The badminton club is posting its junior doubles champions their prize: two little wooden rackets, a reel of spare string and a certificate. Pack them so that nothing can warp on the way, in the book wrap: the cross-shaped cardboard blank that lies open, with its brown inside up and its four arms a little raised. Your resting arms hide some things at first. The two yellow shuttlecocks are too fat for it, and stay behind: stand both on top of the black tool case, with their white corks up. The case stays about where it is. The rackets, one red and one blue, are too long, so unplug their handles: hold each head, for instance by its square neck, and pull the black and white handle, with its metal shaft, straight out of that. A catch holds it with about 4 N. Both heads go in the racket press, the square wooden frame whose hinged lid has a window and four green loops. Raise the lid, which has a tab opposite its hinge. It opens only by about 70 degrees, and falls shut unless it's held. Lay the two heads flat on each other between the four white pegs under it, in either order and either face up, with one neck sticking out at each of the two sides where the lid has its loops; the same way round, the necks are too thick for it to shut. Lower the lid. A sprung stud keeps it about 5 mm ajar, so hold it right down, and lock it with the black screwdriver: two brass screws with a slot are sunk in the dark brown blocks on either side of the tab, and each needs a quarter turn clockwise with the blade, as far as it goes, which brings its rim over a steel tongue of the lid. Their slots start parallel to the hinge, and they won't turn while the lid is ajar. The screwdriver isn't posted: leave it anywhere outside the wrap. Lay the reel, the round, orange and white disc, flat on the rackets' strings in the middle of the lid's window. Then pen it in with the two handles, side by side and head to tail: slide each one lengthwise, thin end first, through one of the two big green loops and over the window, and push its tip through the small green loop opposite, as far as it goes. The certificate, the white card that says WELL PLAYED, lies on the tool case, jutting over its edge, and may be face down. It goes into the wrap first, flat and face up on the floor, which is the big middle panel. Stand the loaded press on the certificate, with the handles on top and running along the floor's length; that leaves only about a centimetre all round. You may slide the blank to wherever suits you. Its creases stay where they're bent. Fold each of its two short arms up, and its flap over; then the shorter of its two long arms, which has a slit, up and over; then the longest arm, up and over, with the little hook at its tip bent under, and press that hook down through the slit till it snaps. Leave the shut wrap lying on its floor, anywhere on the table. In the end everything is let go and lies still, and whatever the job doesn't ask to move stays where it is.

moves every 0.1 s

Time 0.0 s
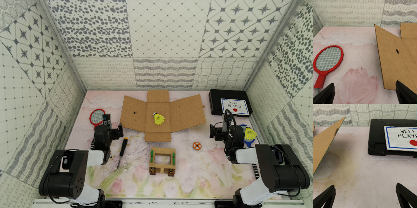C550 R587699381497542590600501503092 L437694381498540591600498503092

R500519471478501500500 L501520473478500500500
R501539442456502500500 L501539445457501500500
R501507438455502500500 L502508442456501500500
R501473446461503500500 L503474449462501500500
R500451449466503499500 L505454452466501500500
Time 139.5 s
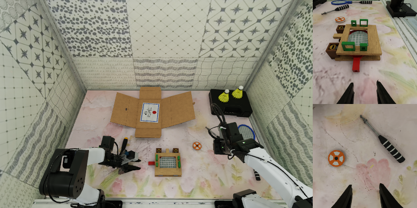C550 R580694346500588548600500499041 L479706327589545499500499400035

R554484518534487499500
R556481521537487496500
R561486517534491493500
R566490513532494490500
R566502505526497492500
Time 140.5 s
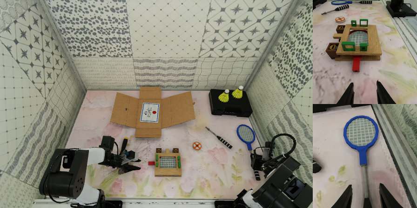C550 R629708341510564576598505483041 L479706327589545499500499400035

R502481512511492491500
R500485509508494493500
R500489506506496495500
R500490505506496495500
R500492504504497496500
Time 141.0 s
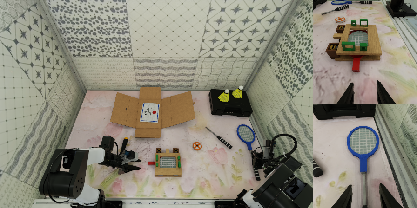C550 R629705343509558581599501488041 L479706327589545499500499400035

R500495502503498497500
R500497501
hold
hold
hold
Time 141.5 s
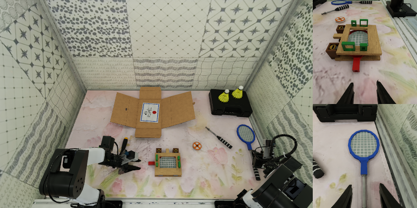C550 R629704343509556582599499489041 L479706327589545499500499400035

hold
hold
R508498509503503496500
R517494519507505492500
R513507522505504495500
R507517520501503499500
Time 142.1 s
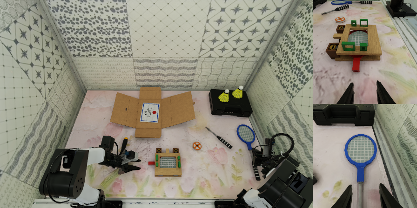C550 R631704347512552584599496489041 L479706327589545499500499400035

R502521516499503501500
R503513511499503500500
R504511510499503500500
R504511509499503501500
R502514510498502502500
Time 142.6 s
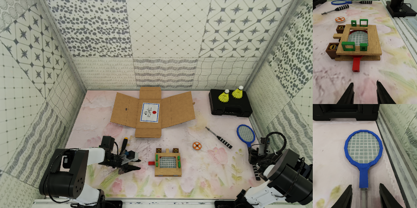C550 R630711351510554583599498490041 L479706327589545499500499400035

R502512509498502502500
R504508509
R506506510
R507506511
R507507511499502500500
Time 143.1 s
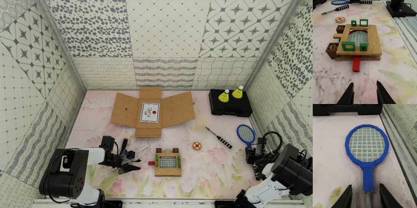C550 R628715353508556583600500490041 L479706327589545499500499400035

R507505510
R507503508
R505502506
R504503504
R504503504
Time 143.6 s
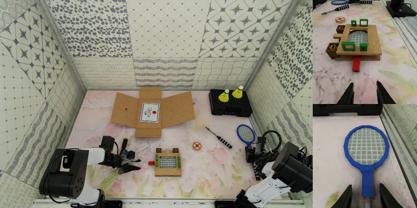C550 R629716354508556583600500490041 L479706327589545499500499400035

R505503504
R504502503
R503501502
hold
hold
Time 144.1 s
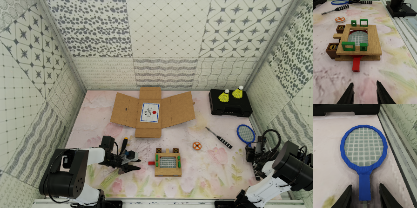C550 R630716355510556582599500488041 L479706327589545499500499400035

R500500500500500500460
R500500500500500500460
R500500500500500500479
R500500500500500500484
R500500500500500500485
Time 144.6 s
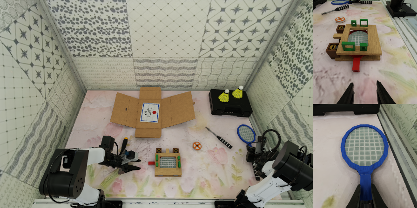C550 R630717355510557582599500488016 L479706327589545499500499400035

R500500500500500500485
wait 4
R505487498499508506490 L502495503487493505508
R510475496499517512490 L505489506473486511508
R500456502506524515490 L512472515471483514505
R487444510514528515490 L518460521473484515500
R464454513518528519490 L520455524474483515500
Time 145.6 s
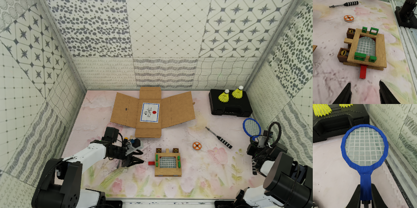C550 R630704358519552583596509473016 L483697333585553501511484402042

R454470509519530524490 L520456525473481516500
R451478507520530527490 L520462524470480518500
R455472509523531526490 L521466524468479519500
R456463512526532525490 L527472530469480518500
R457459514527532525490 L532474534472482518500
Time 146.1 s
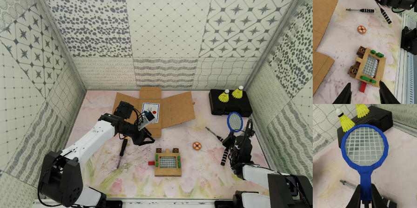C550 R600697364522543587582540460016 L495675347575566501533464413042

R456460515526531525490 L532478535481487513500
R457460518525531525490 L530480535488490509500
R456463517524531524490 L516494518492493507500
R456467515523531523490 L507503507494496506500
R452469515520527522490 L500510497495498505500
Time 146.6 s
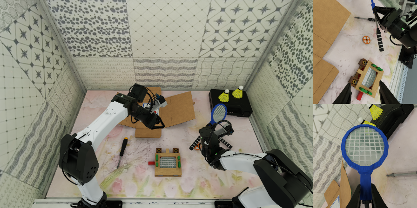C550 R570686373531529591556571458016 L505665360570572501545456422042

R449470516518524520490 L500509498496499504500
R454470515515518516490 L502507500498500503500
R461473514512514513490 L503507501
R485485505507511506490 L503505501
R501494499503509501490 L502503501
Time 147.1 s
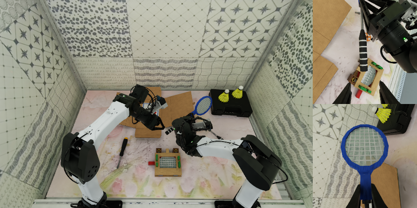C550 R546674382537520591529590468016 L505667359567574498547455424042

R512500495500508497490
R512501496499506496490
R510500497499505496490
R509500497499505496490
R507500497500504497490
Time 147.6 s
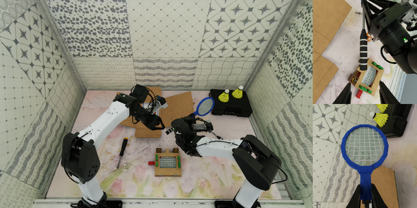C550 R547675381541519589529590467016 L505667359567574499548456424042

R505499498500503498490
R503499500
hold
hold
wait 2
L510502508505499496500
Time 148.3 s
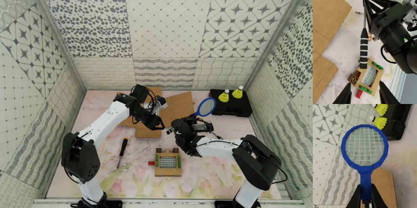C550 R548675381544519588530589466016 L506667360567574499547456424042

L519504516509499492500
L521515512507500493500
L518523505503500495500
L515525500500500497500
L510519500
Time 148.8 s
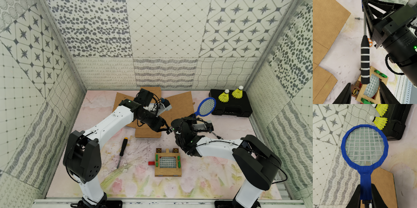C550 R548674381544518588530589467016 L511672361570571502545458421042

L509515500
L508512500500500498500
L508514498
L507514498498501500500
L505514497
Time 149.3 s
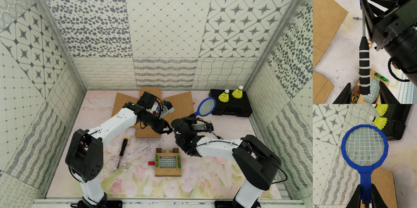C550 R548674381544518588530589467016 L515676361571570501544457421042

L505512498
L505510498
L505511498
L503512498
L501511499
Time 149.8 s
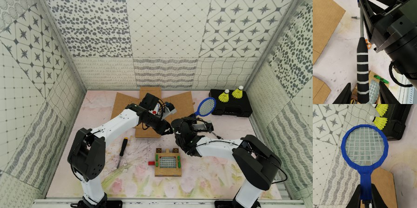C550 R548674381544518588530589466016 L517678360572570500543456421042

L500509499
L499507499
L499508499
L498508499
L498506499
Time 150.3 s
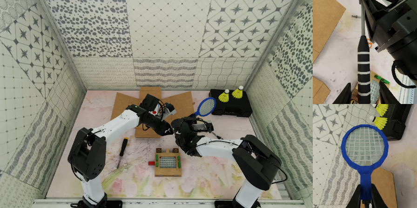C550 R548674381544518588530589466016 L517680360571570500543456421042

L499503500
hold
L500500500500500500460
L499500500500500500460
L499500500500500500479
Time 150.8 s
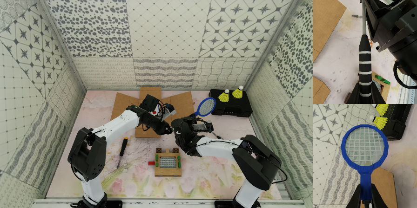C550 R548674381543519588530589466016 L517680360571570500544456421017

L499500500500500500484
L500500500500500500484
L499500500500500500484
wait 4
R501499500 L499497495496499505490
R503499500500502500490 L497493491492497509490
R508498500501504499490 L493497488490497510490
R513497500501506499490 L490504484489497510490
R518497500501508498490 L486511481488498510490
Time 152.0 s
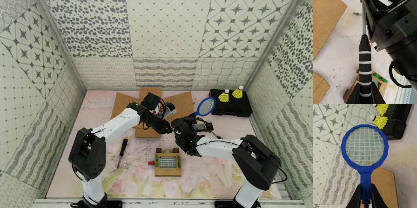C550 R548674381543519588530589466016 L517678360568573499547456424017

R522496500502510497490 L483515478487498511490
R521495500502510498490 L482515478487498511490
R517493499503509499490 L483513480489498510490
R512492498503506499490 L484511483491498509490
R509492499504505500490 L485509485493498507490
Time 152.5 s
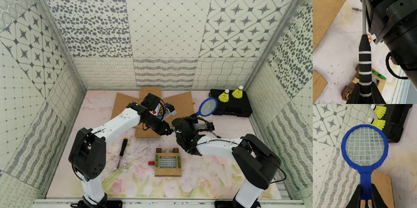C550 R550676382545519587531588464016 L516679358567574497548454425018

R507493499503504501490 L485506486495499506490
R504493500503502501490 L485504487497499504490
R501494500503501502490 L487501489499499502490
R498495500502499502490 L491496493501500500490
R497496500502498503490 L491494493501500500490
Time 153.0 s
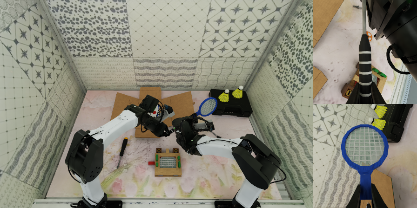C550 R550675382545519587531588464016 L514680356567574498548455425018

R497496500502498502490 L491494493502500499490
R499496500 L489495494
R501496500 L488496495
R502497500 L489497498
R503498499 L489496499
